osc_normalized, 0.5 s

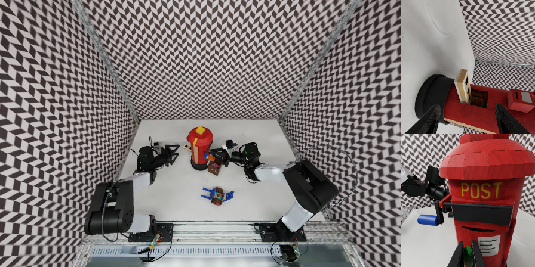R 326 11 188, 24 97 1, 97 -24 0, 11. L 370 207 131, 68 -69 -26, 18 -18 97, 66. Camera -44 66 797, 63 1 -78, 0 -100 -1

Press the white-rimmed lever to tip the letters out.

[0.001, 0.004, -0.001, 0.003, 0.001, 0.002, -0.24, 0.000, 0.000, 0.000, 0.000, 0.000, 0.000, -0.45]
